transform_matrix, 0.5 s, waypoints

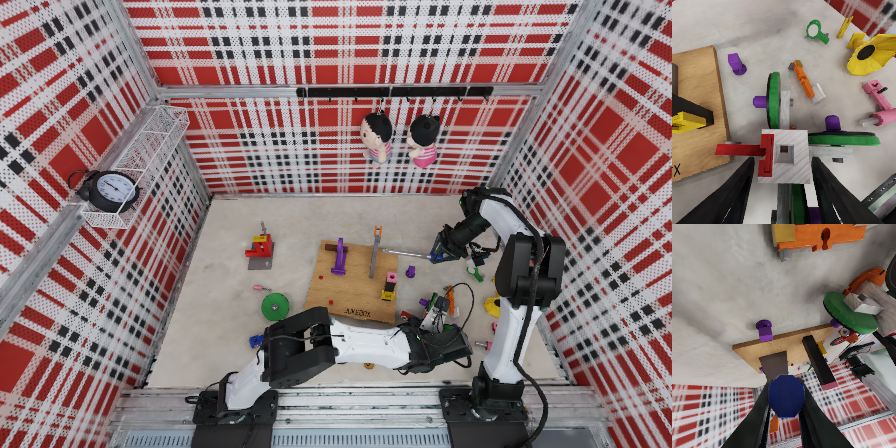R 367 -243 130, -13 53 -83, -95 17 26, 26. L 171 -193 81, 61 -36 -71, -51 -86 0, 62. Camera -126 56 880, 64 0 -77, -1 -100 0
right matrix: -0.284 -0.950 -0.130 0.367 -0.827 0.174 0.535 -0.243 -0.486 0.259 -0.835 0.130; gripper: 0.026
left matrix: 0.609 -0.510 0.607 0.171 -0.363 -0.860 -0.359 -0.193 0.705 -0.002 -0.709 0.081; gripper: 0.062

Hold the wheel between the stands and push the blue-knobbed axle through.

right gripper: 0.000
left matrix: 0.604 -0.511 0.611 0.171 -0.368 -0.860 -0.354 -0.192 0.707 -0.011 -0.708 0.082; gripper: 0.000
